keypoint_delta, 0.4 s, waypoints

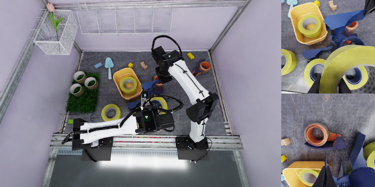R 115 672 370, 2 99 16, 35 14 -93, 3. L 11 629 175, -3 77 64, 100 -3 8, 28. Camera 851, -3 93 38, 100 3 0

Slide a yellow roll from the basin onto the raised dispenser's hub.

R500500500501500496498499504 L526529534461482517517479522
